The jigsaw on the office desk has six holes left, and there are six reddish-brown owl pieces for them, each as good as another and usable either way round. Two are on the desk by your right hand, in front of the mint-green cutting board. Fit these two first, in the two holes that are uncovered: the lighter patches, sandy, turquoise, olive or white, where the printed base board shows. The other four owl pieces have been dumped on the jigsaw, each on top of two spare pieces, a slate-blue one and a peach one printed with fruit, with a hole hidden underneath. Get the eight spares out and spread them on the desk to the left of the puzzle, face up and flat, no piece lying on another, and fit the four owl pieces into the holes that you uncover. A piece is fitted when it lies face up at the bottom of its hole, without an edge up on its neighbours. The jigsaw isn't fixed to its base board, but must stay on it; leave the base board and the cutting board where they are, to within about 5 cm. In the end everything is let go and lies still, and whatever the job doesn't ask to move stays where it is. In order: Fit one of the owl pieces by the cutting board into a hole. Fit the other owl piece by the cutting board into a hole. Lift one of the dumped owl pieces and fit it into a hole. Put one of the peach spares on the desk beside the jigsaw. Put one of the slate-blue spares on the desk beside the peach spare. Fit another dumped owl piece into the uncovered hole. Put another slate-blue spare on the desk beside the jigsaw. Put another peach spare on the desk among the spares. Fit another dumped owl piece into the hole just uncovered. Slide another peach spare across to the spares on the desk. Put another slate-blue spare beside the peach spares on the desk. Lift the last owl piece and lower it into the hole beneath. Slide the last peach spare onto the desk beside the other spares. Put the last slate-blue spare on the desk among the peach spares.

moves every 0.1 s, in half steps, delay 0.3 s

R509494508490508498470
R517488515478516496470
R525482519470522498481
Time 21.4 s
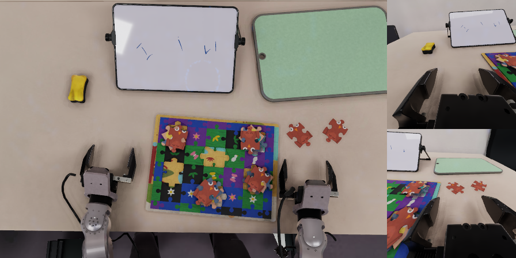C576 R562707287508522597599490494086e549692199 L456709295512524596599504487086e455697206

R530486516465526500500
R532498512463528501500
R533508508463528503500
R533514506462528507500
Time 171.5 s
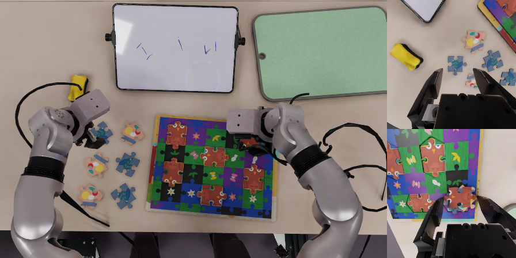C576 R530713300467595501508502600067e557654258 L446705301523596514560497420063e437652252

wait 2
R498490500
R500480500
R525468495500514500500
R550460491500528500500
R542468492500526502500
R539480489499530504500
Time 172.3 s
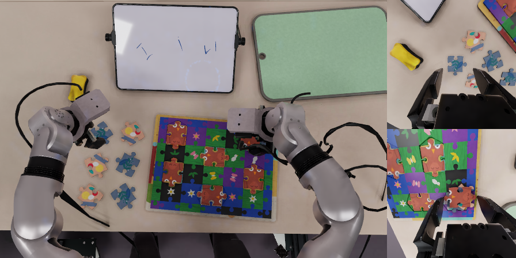C576 R531711300468595502510501600067e558653258 L446705301523596514560497420063e437652252

R549490489501534504500
R559492487501538504500 L529492499502498498500
R549496489501534504500 L559486499505498495500
R540496491501530504500 L584480497505498493500
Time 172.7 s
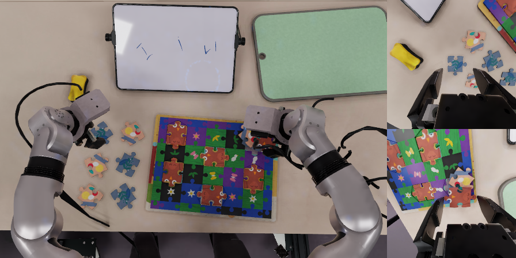C576 R541707298471595507527501596067e563650254 L446705301523596514560497420063e437652252

R525496495499520504500 L561486499503500494500
R527494495499520504500 L561494499501498494500
R536496492501524504500 L571500499503498492500
R547496490502530502500 L588502498504500491500
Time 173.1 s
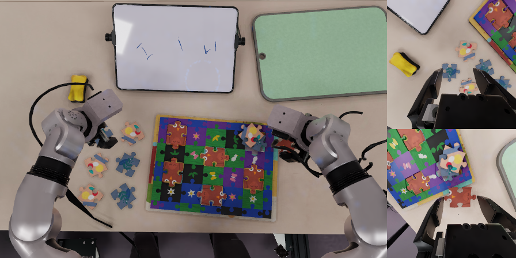C576 R551707296473595513545501589067e568649250 L454703301524596517561499421063e437651252

R549496491502532502500 L588504496504498491500
R546494492501530504500 L588506496504498491500
R550496491501532504500 L588506496504498491500
R552496491502532502500 L588504496506498491500
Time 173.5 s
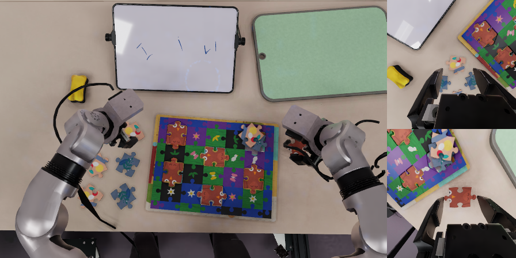C576 R558708295475595516557501582067e571649247 L466703302527594519561499421063e440652254

R552496491502532502500 L588504496506498491500
R552496491502532502500 L586502498504498491500
R554496492502534502500 L586502498503498492500
R554496492502534502500 L584504499503498492500
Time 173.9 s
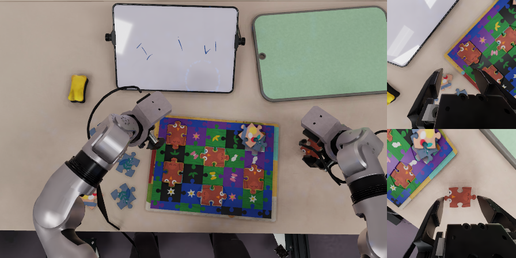C576 R567708293478595521570501571067e573648244 L482705302530592523562499422063e445656257

R555496490502534502500 L582506497503496492500e553534512
R555496488502534502500 L582506499504496491500e553532508
R557496488502534502500 L581504501505496493500
R557496488500532502500 L576502506507496493500
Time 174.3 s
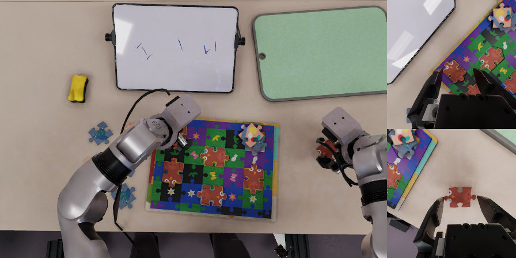C576 R576708292482595525582501557067e574648242 L497706301534591526562499422063e453660260

R557498488500532502500 L579506502507496493500
R555500488500532502500 L580504505507496493500
R553500487500530500500 L577504504507496493500
R541500487500522500500 L550502505507498495500
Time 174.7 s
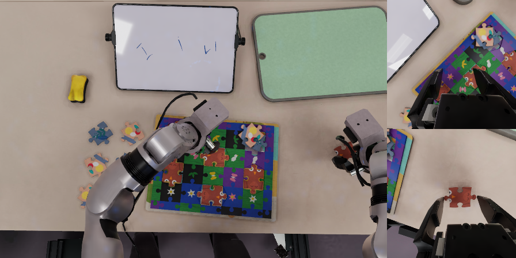C576 R586707290487595528591501541067e574649242 L512707300538588528563497423063e464664261

R524500490500512500500 L542502506507498495500
R512502492 L540502505505500497500
R505502493 L545504500505500497500
R505502495 L534504502
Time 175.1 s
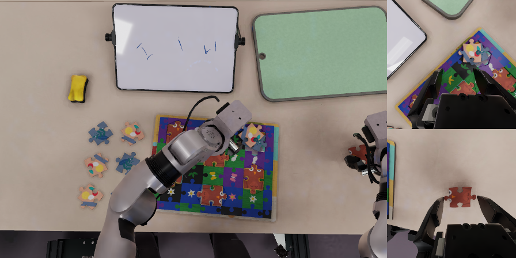C576 R593707290490595531596501527067e574650243 L523709301540586531565498424063e473666261

R503500496 L528504501
R503500496 L522502502504502499500
R503500496 L520502500
R503500496 L523502498
